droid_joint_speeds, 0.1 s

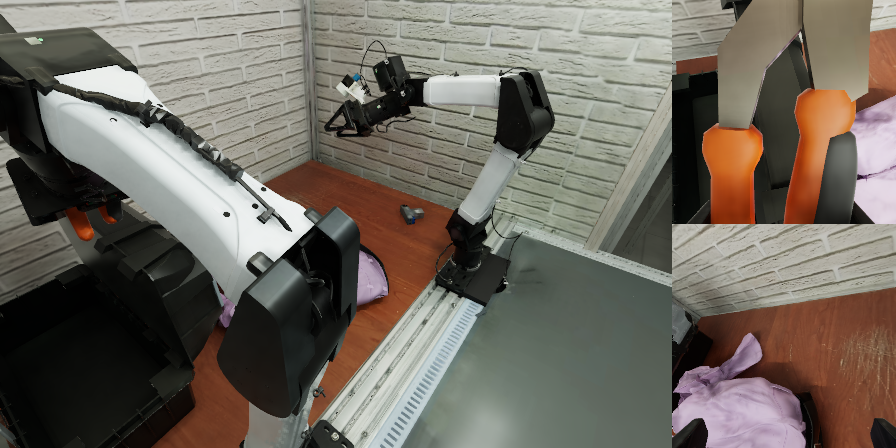R joints -12 75 66 -24 -39 10, 392 -277 287, 76 49 -44, 26 -83 -49, 90. L joints 9 79 106 -74 17 14, 325 306 378, 69 -18 -70, -22 -97 4, 65. Camera -159 406 606, 51 -63 -58, -78 -63 0

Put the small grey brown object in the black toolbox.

[-0.27, 0.11, 0.05, -0.69, 0.54, -0.08, 0.00, 0.40, 0.54, 0.40, -0.22, -0.20, 0.00, 0.73]
